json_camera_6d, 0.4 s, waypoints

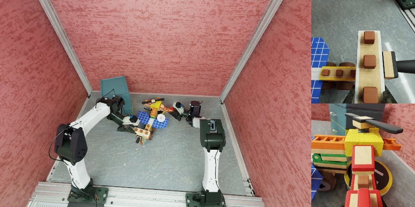R 102 52 1004, -91 -18 38, 35 -81 46, 31. L -116 156 804, 72 61 32, -34 72 -61, 31. Camera 896, 1 -64 -77
{"right": {"position": [0.102, 0.052, 1.004], "rotation": [-0.229, -0.552, -0.802, 0.352, -0.815, 0.461], "gripper": 0.031}, "left": {"position": [-0.116, 0.156, 0.804], "rotation": [0.604, -0.328, -0.726, -0.339, 0.718, -0.607], "gripper": 0.031}}

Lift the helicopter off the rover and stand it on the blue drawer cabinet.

{"right": {"position": [0.104, 0.058, 1.012], "rotation": [-0.179, -0.660, -0.729, 0.352, -0.735, 0.579], "gripper": 0.000}, "left": {"position": [-0.116, 0.156, 0.804], "rotation": [0.605, -0.329, -0.726, -0.339, 0.718, -0.608], "gripper": 0.000}}
